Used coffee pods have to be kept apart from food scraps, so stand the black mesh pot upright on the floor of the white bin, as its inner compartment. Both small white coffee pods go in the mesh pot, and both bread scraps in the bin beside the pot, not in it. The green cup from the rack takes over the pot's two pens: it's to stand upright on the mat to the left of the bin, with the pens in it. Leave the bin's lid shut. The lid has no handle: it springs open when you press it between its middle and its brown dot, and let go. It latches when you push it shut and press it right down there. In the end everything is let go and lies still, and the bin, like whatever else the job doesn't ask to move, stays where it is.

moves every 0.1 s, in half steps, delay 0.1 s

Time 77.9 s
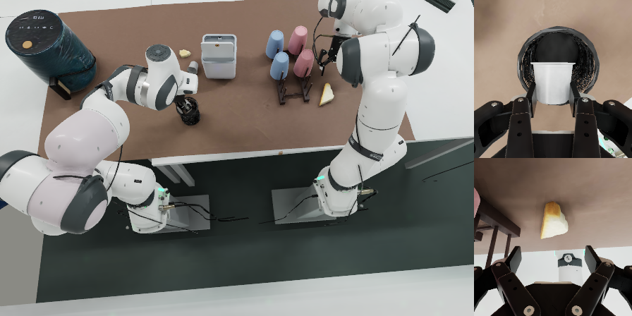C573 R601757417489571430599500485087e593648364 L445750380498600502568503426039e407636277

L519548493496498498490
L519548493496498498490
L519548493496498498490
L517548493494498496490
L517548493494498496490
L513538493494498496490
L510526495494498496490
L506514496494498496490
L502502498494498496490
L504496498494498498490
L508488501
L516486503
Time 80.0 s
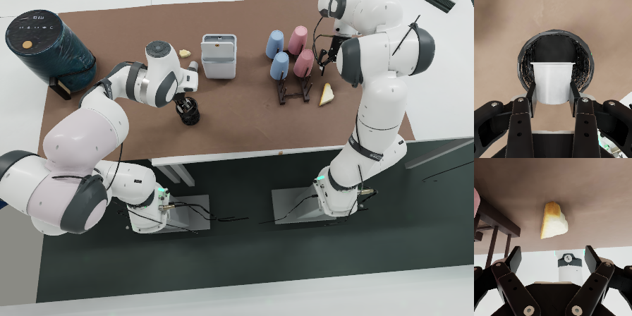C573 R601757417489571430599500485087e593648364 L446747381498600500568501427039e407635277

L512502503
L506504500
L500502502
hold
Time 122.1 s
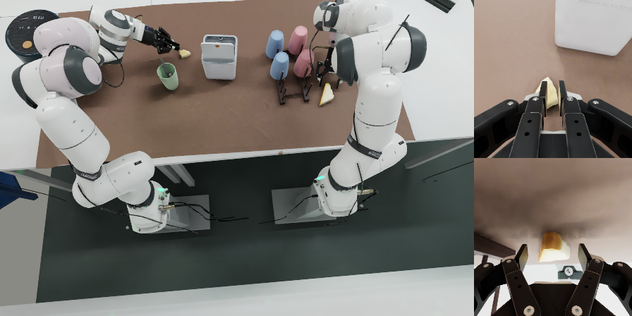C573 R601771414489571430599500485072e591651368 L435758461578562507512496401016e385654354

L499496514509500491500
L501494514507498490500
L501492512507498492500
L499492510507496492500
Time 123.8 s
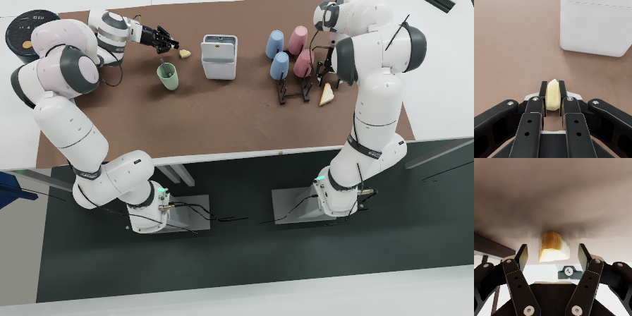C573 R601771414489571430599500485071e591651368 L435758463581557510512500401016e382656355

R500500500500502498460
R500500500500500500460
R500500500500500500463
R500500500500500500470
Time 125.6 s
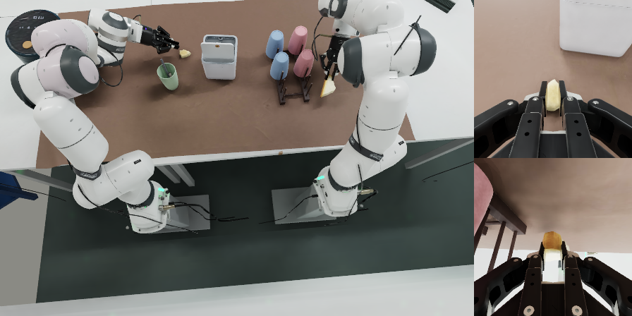C573 R598751417483572432599514490023e595645361 L435758463581558510512500401016e382656355

R494340498527472544490
R480362503529470542490
R465380509529470542490
R439404517529470542490
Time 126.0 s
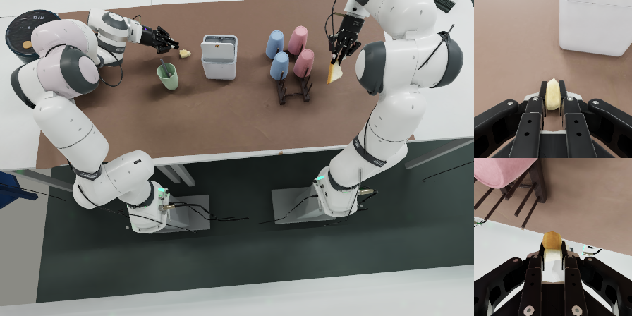C573 R596728419475576440593535506023e601639351 L435758463581558510512500401016e382656355

R422422524529470542490
R414446530527472538490
R412464530526474534490
R420478528522478530490
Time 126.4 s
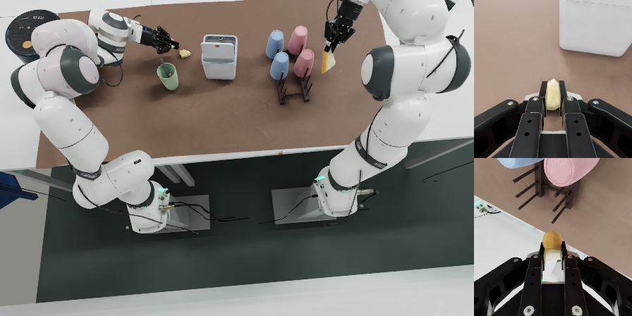C573 R583718424467578446583551522023e602637347 L435758463581558510512500401016e382656355

R420488530522480528490
R419494536524480526490
R415498540526480526490
R438502529519484517490
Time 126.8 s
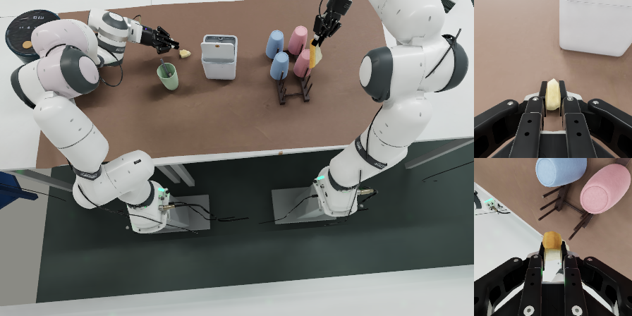C573 R571715429461578451573559535023e600637347 L435758463581558510512500401016e382656355

R435504531519484517490
R427506537521484518490
R417506544524482522490
R435506533519486515490
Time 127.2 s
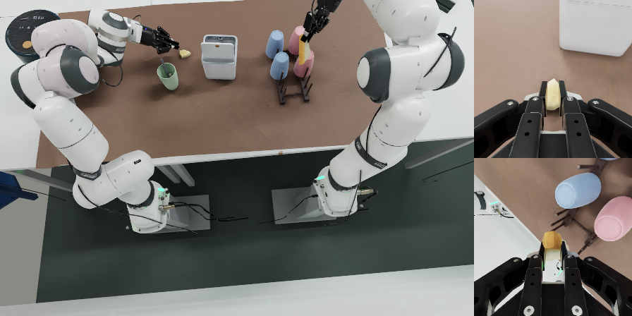C573 R561715433456578455565562544023e599638348 L435758463581558510512500401016e382656355

R433506533521484516490
R427504537523484516490
R415502544527482520490
R435502533521486514490
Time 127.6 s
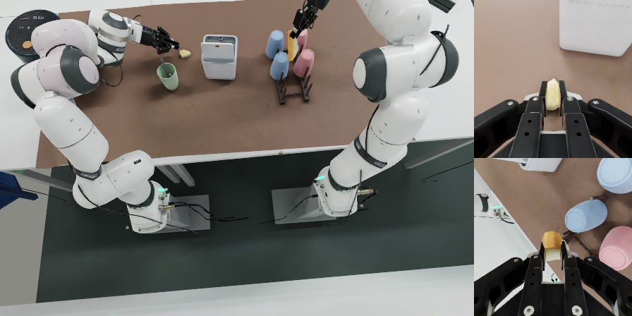C573 R550714438452578460557562554023e597638349 L435758463581558510512500401016e382656355

R431504533521484514490
R427504537523484516490
R415502544527482520490
R433504533521486514490
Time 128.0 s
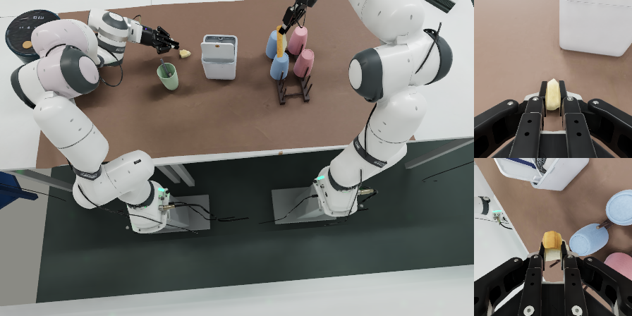C573 R540714442449578464548561563022e595639351 L435758463581558510512500401016e382656355

R431504535523484514490
R425502539525484514490
R413500544529482518490
R431502533523486512490
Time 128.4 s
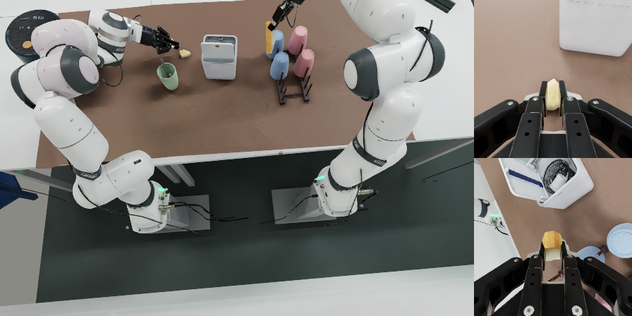C573 R530714447445577468539557572022e592641353 L435758463581558510512500401016e382656355

R428504531523486512490
R421502532527484514490
R411500535529482516490
R401500531531482516490
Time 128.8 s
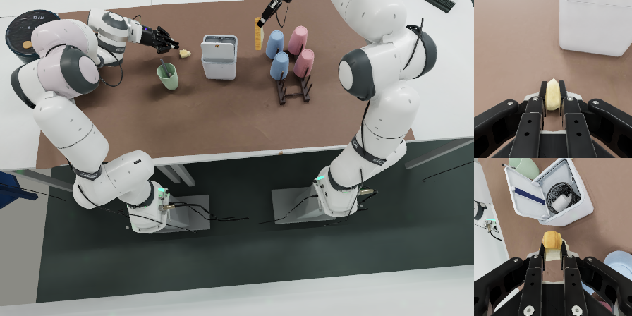C573 R519713451442577473530551580022e589642355 L435758463581558510512500401016e382656355

R396502526533482516490
R398502522533482516490
R396500516535480515490
R397500510535482515490
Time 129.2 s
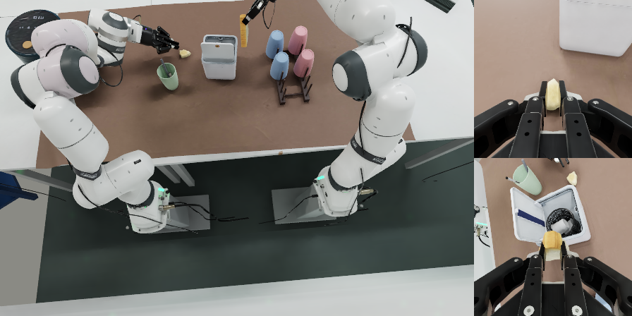C573 R504713454438575479520541589022e586644356 L435758463581558510512500401016e382656355

R397498506535482515490
R398500500535482515490
R398500494535482515490
R402502493533484513490
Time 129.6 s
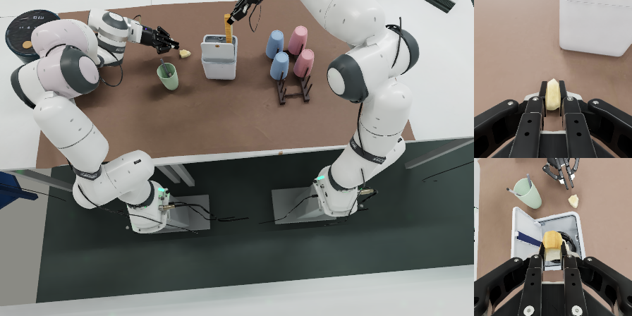C573 R489713454434574485510528596022e583645356 L435758463581558510513500401016e382656355

R432502493525488510490
R440504494523490508490
R448504494521490508490
R448504494521490508490
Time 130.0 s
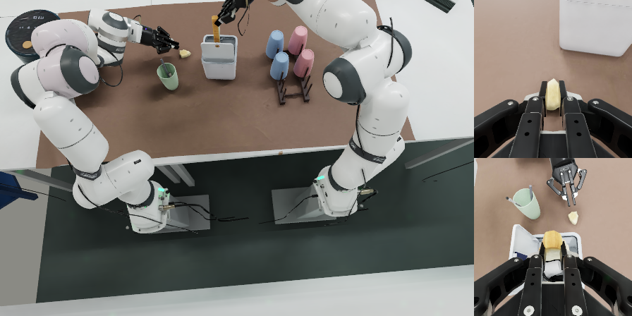C573 R480713453432572489504518598022e580646356 L435758463581558510513500401016e382656355

R450504492520492505490
R458504493518492505490
R468510494514494503490
R478514496512496503490
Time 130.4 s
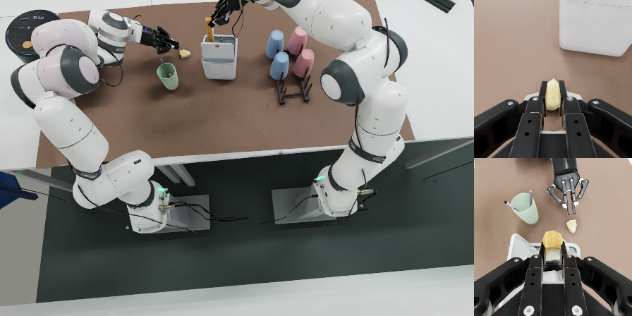C573 R474714452430571492501512599022e578646356 L435758463581558510513500401016e382656355

R484518499510496503490
R484520497510496503490
R484520495510496503490
R484520493510498503490
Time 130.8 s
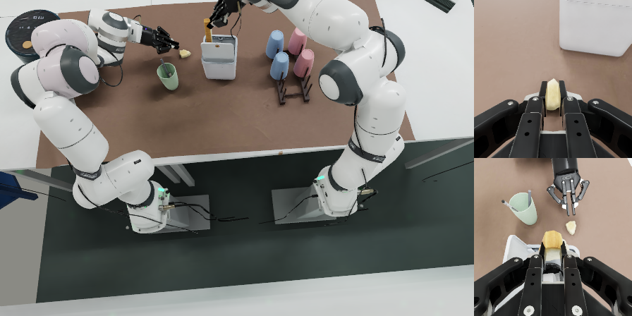C573 R473716453430571492500511599022e578647356 L435758463581558510513500401016e382656355

R486514493510498503490
R489508491508498503490
R491502491508498503490
R492500493508498503490
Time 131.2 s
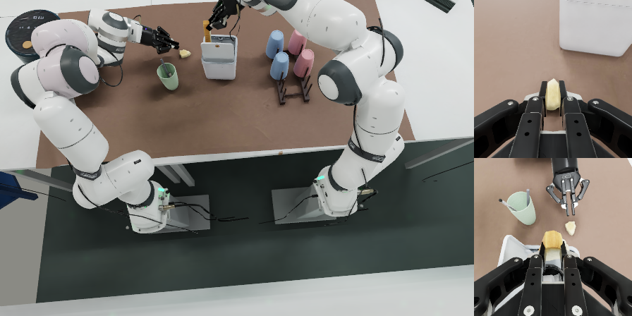C573 R472718453430571493500510599022e577647356 L435758463581558510513500401016e382656355

R492500493508498501490
R493502491508498501490
R495502492
R499500492
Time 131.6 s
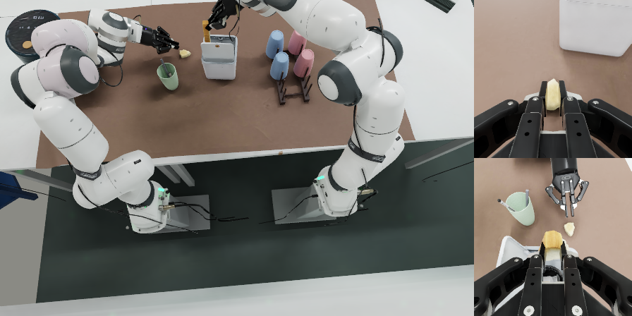C573 R471719453430571494499508600022e577647356 L435758463581558510513500401016e382656355

R503496492
R504494494
R506492494
R506492496
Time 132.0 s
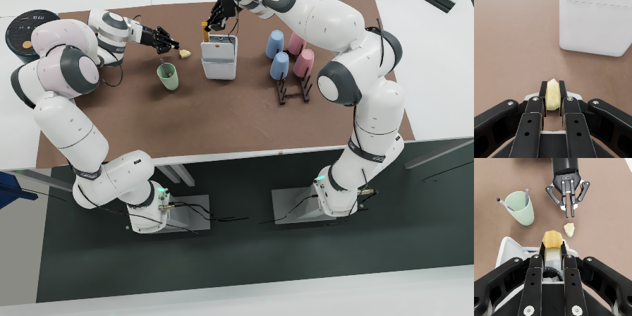C573 R471719452430571495499506600022e577647356 L435758463581558510512500401016e382656355

R504494496
R504498498
hold
hold
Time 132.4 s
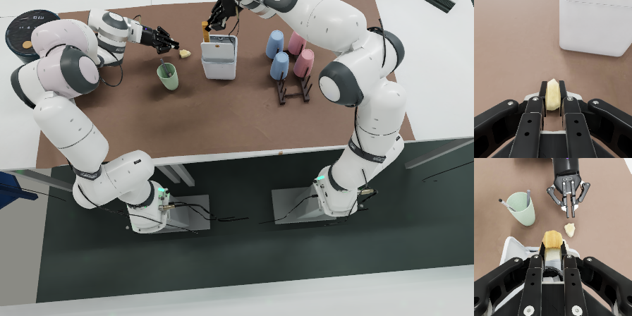C573 R471718452430571495499506600022e577646355 L435758463581558510512500401016e382656355

hold
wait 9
R498516502
R500534504
R500558504
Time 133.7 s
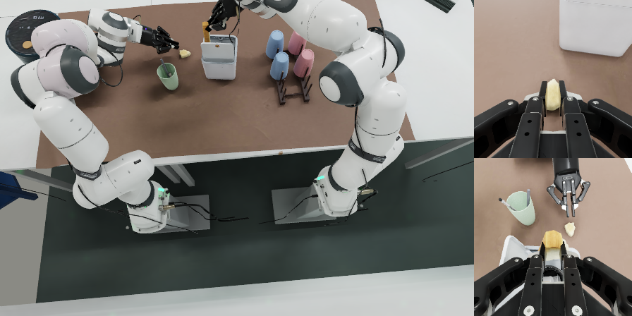C573 R472719452429571495499507600021e577647355 L435758463581558510512500401016e382656355

R498578506
R495588508
R494588506
R492566505
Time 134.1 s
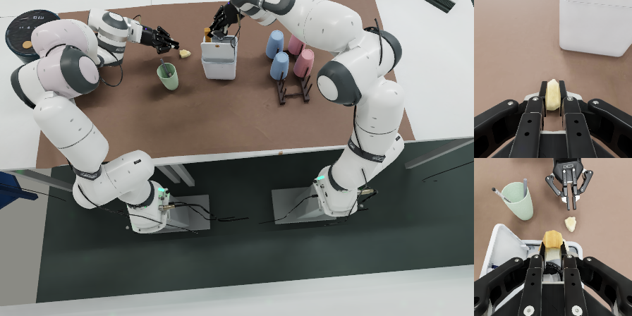C573 R473730452430571495499507600021e576648357 L435758463581558510512500401016e382656355

R492556503
R494548504
R494544504
R494538504
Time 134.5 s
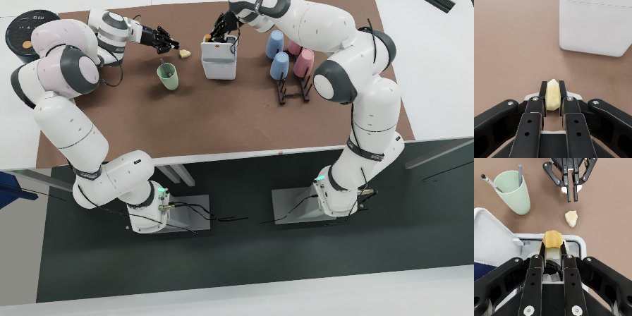C573 R472737452430571495499507600021e575650359 L435758463581558510512500401016e382656355

R494534504
R494530502
R494530502
R494530502
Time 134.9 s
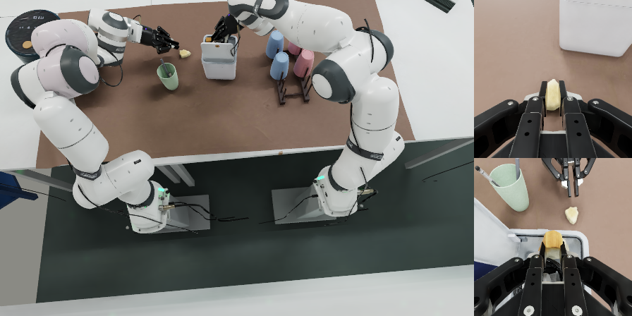C573 R473741452430571495499507600021e574651360 L435758463581558510512500401016e382656355

R494530502
R494530502
R494524504
R494518504
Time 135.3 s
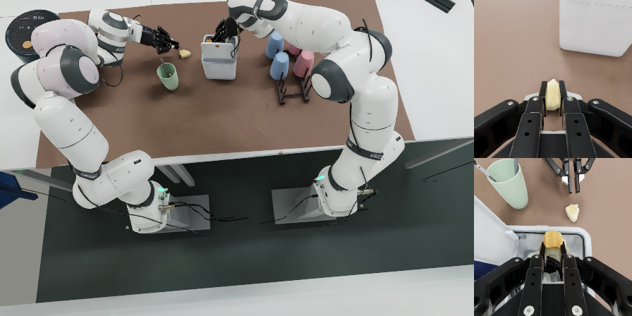C573 R473744452430571495499507600021e574652360 L435758463581558510512500401016e382656355

R494512504
R492508503
R492508503
R494508504
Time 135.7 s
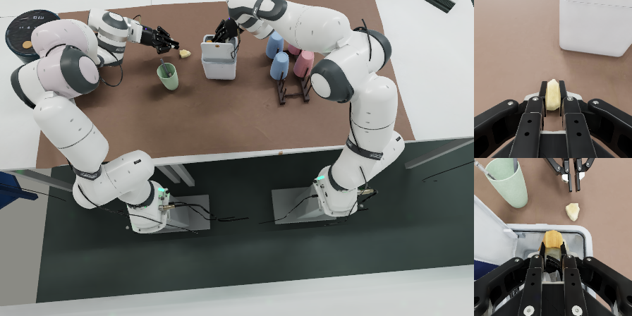C573 R473744452430571495499507600021e574652361 L435758463581558510512500401016e382656355

R494506504
R496504504
R496500504
R496496506
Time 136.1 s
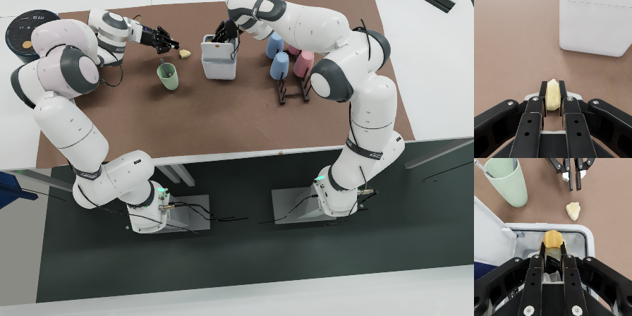C573 R472746452430571494499507600021e573653361 L435758463581558510512500401016e382656355

R496496504
R498498502
hold
hold
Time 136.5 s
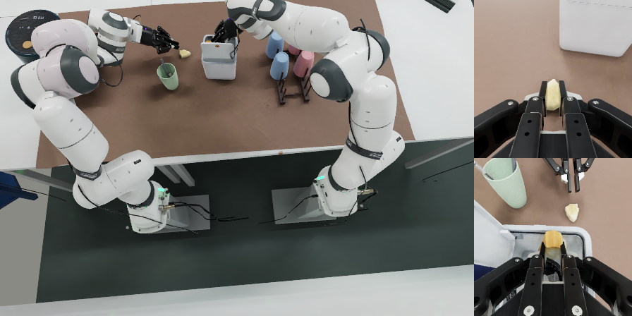C573 R472745452430571495499506600021e573653362 L435758463581558510512500401016e382656355

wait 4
R500498500498500500523 L500500500500500500540
R500498500498500500523 L500500500500500500540
R500498498498500500523 L500500500500500500540
R500500498498500500513 L500500500500500500540
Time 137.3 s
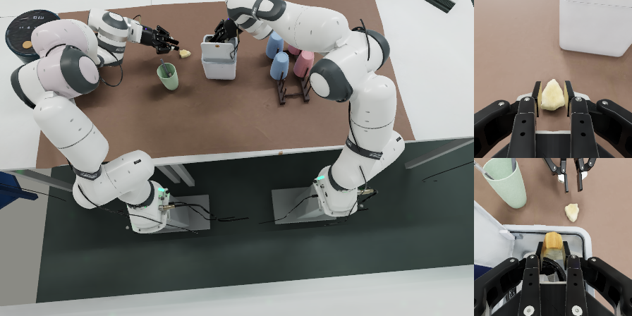C573 R472745452430571495499506600043e573653362 L435758463581558510512500401041e382656355

L500500500500500500532
L500500500500500500520
L500500500500500500508
hold
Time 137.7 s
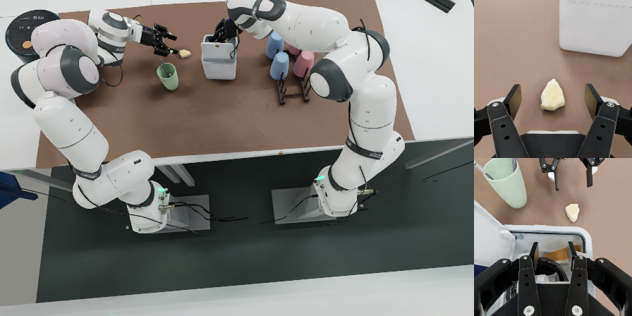C573 R472745452429571494499507600044e573653362 L435758463581558510512500401073e382656355

hold
hold
hold
hold
hold
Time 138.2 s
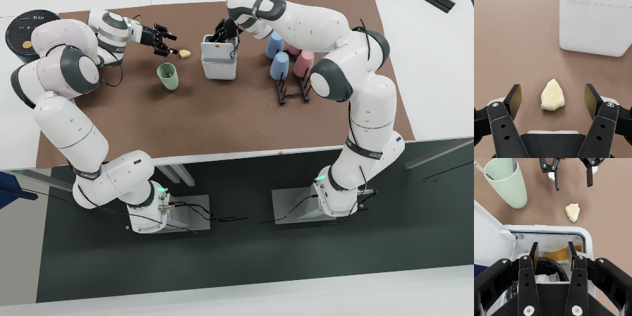C573 R472745452429571494499507600044e573653362 L435758463581558510512500401073e382656355

hold
R506474500 L504518500
R510446501 L508536501500502500500
R531428508 L512548501
R555418512 L514560501500504500500
R575418512 L514564505
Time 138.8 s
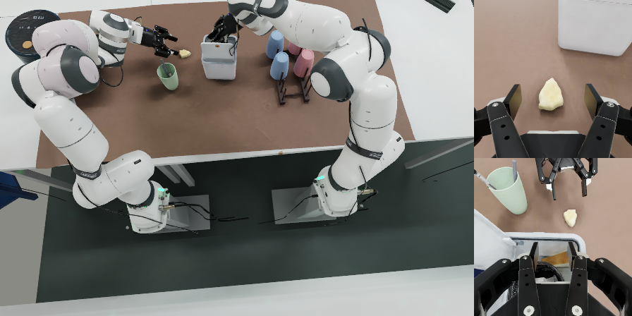C573 R472738454428569494499508600044e575652361 L436761462582557509512497401073e382657357

R593432511502498494500 L511560509506504502500
R602446510502498494500 L509556513508504503500
R606462508502498494500 L507552513508506505500
R587478496503498492500 L505540512508504505500
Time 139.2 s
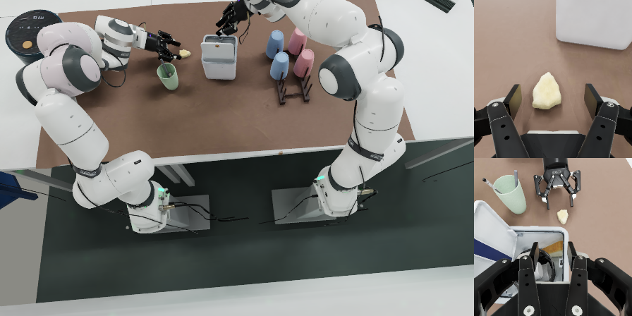C573 R484728460427568494500508600044e580649360 L438767461582556508512497401073e381660359

R589482485503496492500 L503530512506504504500
R592480475505496492500 L501524512506504504500
R605476468505494492500 L499520510508504505500
R591478467505494492500 L497518510508504505500
